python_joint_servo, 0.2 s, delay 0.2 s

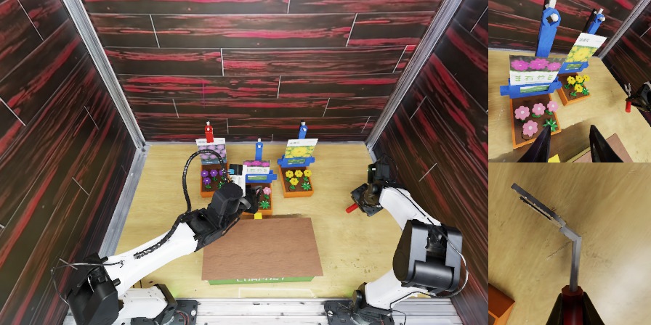R joints -12 92 60 -36 3 49, 351 -384 90, 36 -12 -93, -82 -51 -25, 18. L joints -48 74 52 -1 -13 -29, 311 25 255, 77 -51 -37, -37 -84 39, 40. Camera -116 53 914, 63 0 -78, 0 -100 0
right.servo_j([-0.211, 1.606, 1.055, -0.632, 0.044, 0.848])
right.gripper.move(0.018)
left.servo_j([-0.839, 1.284, 0.913, -0.010, -0.225, -0.510])
left.gripper.move(0.040)

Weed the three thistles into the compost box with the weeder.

right.servo_j([-0.053, 1.509, 1.035, -0.651, -0.059, 1.117])
right.gripper.move(0.005)
left.servo_j([-0.773, 1.173, 0.720, 0.131, 0.008, -0.595])
